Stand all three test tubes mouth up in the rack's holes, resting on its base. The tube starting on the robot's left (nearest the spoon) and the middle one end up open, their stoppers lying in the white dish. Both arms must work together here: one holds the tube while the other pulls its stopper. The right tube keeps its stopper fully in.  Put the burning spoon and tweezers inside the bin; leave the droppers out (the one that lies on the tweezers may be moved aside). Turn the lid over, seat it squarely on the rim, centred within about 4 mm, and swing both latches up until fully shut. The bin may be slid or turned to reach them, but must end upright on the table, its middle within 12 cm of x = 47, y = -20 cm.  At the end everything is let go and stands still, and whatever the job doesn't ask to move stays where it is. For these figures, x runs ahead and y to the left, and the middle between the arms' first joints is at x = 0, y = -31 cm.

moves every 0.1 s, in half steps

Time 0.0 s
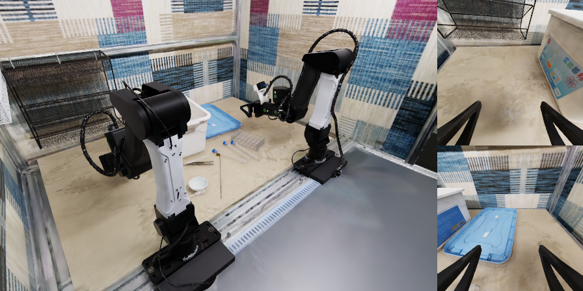C533 R539606507435516574576502565095 L419615417455543578585494552094

L514494490496502499500
L527488482490506496500
L564470458481512495500
L596456439471518491500
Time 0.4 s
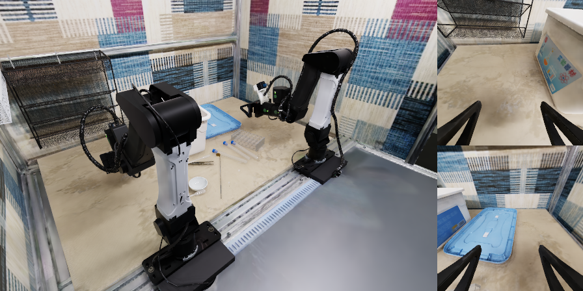C533 R539606507435516574576502565095 L423611413457546577586496551094

L632464425458524487500
L652488416447528479500
L666520421435528475472
L669532425429526474472
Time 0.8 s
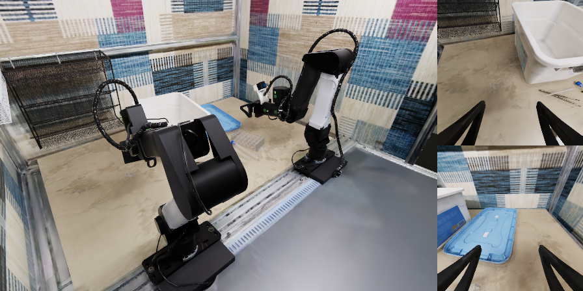C533 R539606507435516574576502565095 L447602406472560575593499536075

L657542433433522478466
L635540436436514483480
L587532442451502490482
L552518454465494494492
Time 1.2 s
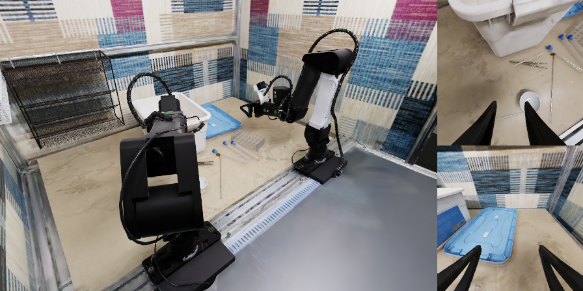C533 R539606507435516574576502565095 L471606400490580559598499519043

L514510468478488498500
L497504479486488500500
L492496488494490501500
L495492495498494502500
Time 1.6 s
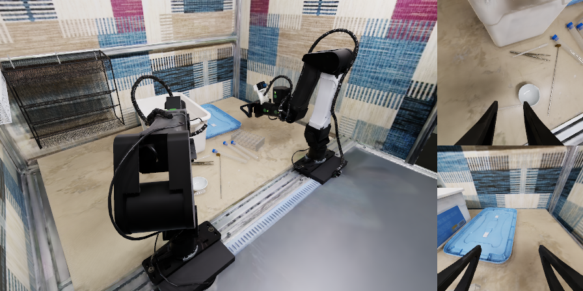C533 R539606507435516574576502565095 L472609397488585552597499523041

L494490497
L496488499
L496490499
L498494500
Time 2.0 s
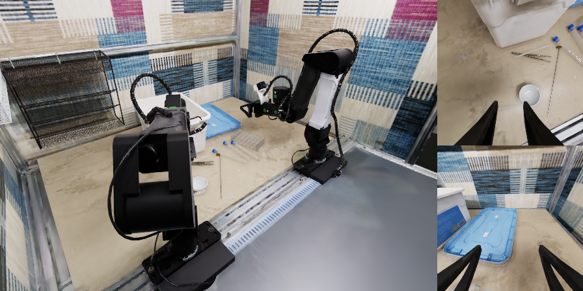C533 R539606507435516574576502565095 L471607397487584552597500525041

hold
hold
hold
hold
L508502503497506506500
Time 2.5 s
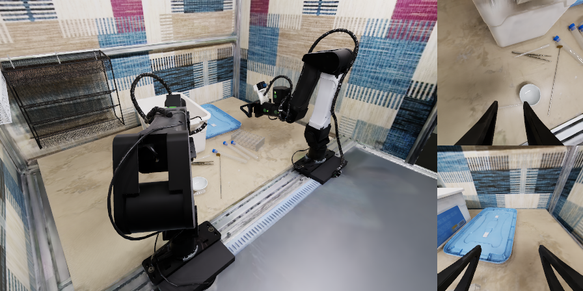C533 R539606507435516574576502565095 L471607397486585551597501525041

L515506505492512511500
L533514512482528523500
L542520515474540534500
L550524519468552545500
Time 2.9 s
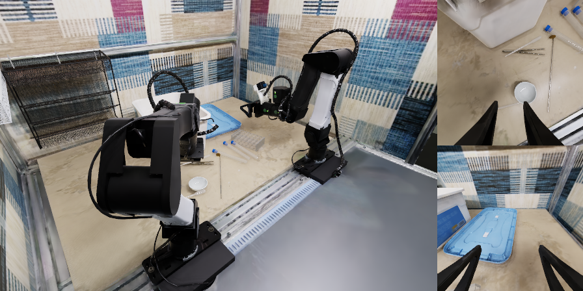C533 R539606507435516574576502565095 L478609399486587546599512507041

L550528519465558553500
L546528518464560557500
L544526518464562557500
L537526522462564554500
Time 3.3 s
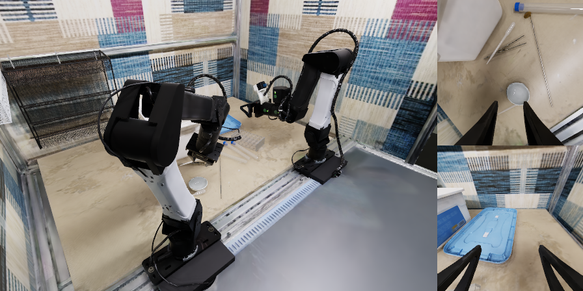C533 R539606507435516574576502565095 L490614404478591536589534470041

L530528525460564554500
L521530534457568548500
L516530539454572543500
L504532549447574536500
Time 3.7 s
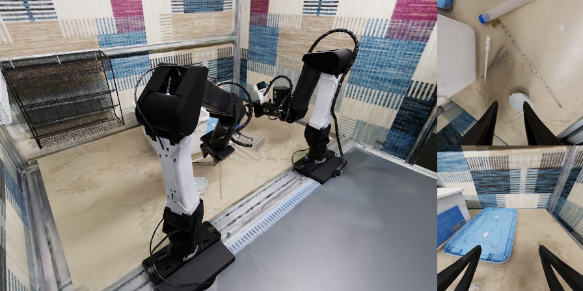C533 R539606507435516574576502565095 L496618412470591528565541436041

L497532556442578531500
L485536564437578524494
L477538563432580519494
L479538551431574513495
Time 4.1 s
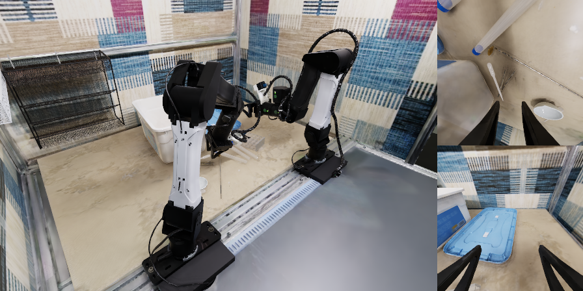C533 R539606507435516574576502565095 L496621428467593517534529411035

L483536538434570509500
L486532510442554506500
L487526492452542506500
L486522473463526504500
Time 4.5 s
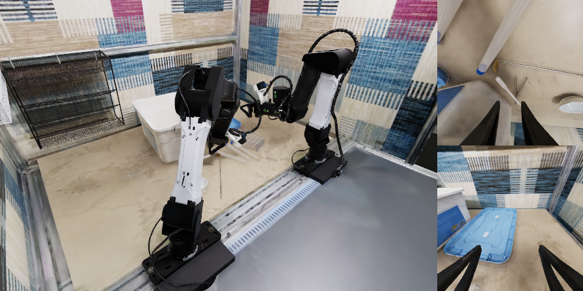C533 R539606507435516574576502565095 L495624436466594508510512401034

L489518468471516501500
L489518468476508500500
L491518470480504501500
L490518474482502501500
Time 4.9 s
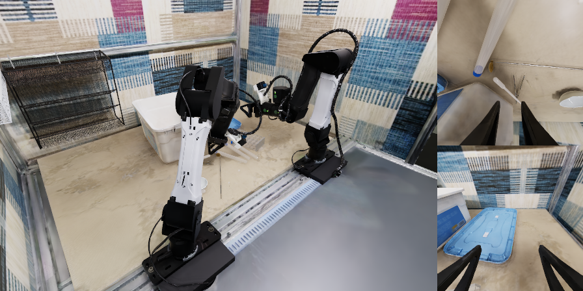C533 R539606507435516574576502565095 L495624435466594506505508400034

L490518474484502501500
L492516478486500500500
L495510483490500500500
L498506488494500499500
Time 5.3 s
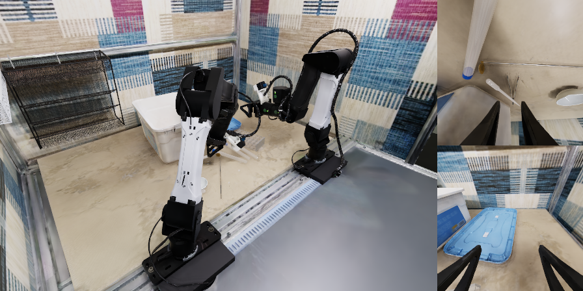C533 R539606507435516574576502565095 L494625433466594500505502400034

L499504492
L501504496
L499502496
L499502496
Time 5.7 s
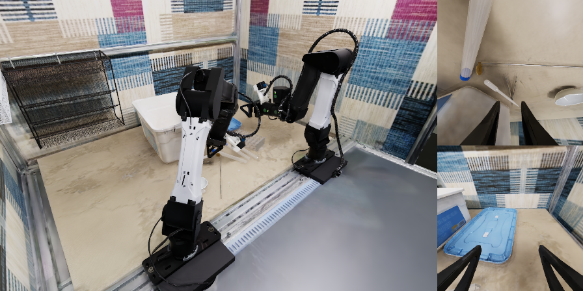C533 R539606507435516574576502565095 L494626432466594499504501400034

hold
hold
hold
L499498504
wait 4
L495516503
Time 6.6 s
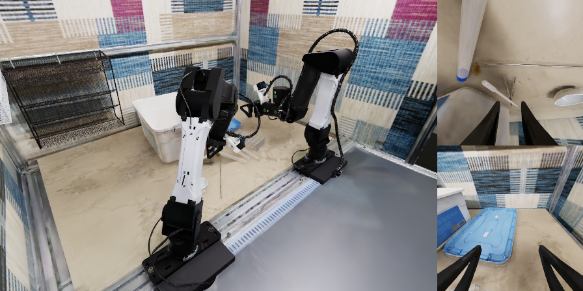C533 R539606507435516574576502565095 L493626432466594499504500400034

L489532504502496500500
L483548503
L481558507
L483556507
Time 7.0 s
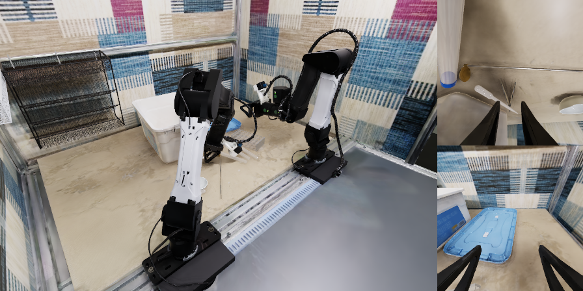C533 R539606507435516574576502565095 L490632431466594498507500400034

L488552508
L494532509
L500518510
L501510508
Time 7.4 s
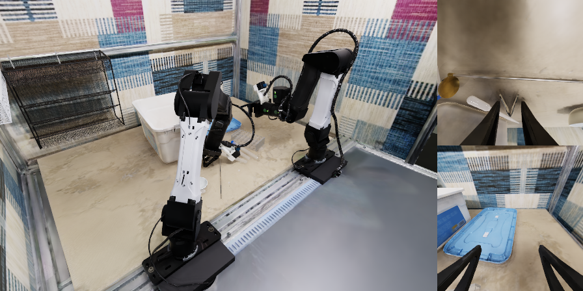C533 R539606507435516574576502565095 L489636432467594499507501400034

L499510504
L500510502498500502484
L500508502498500502484
L500508500498500502491
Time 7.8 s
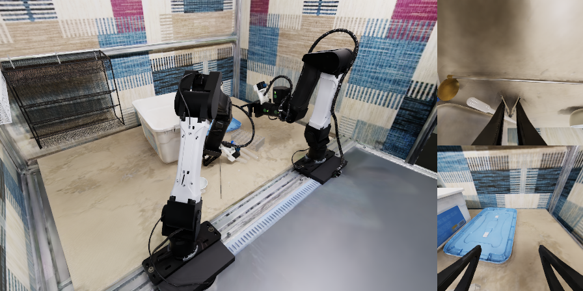C533 R539606507435516574576502565095 L489636432467594499506501400019

L499506504
L499506504
L499504504
L499504504502500500492
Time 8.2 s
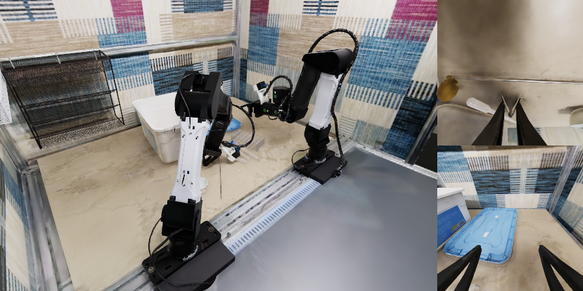C533 R539606507435516574576502565095 L489636432466594498506500400017

L500504502502500500492
L502504502502500500495
L502504502
L502504502
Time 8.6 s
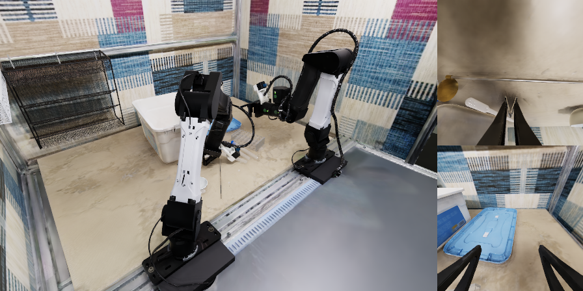C533 R539606507435516574576502565095 L489636432466594498506500400012

L502504502
L502504502500500500488
L500504500500500500488
L502504500
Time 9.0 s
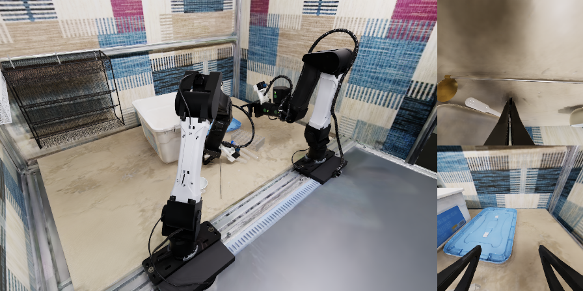C533 R539606507435516574576502565095 L489636432465594498506500400003

L502504500
L502504500
L506496499501500492498
L512490500500500486498
L526474500503500470498
L538460502503500458498
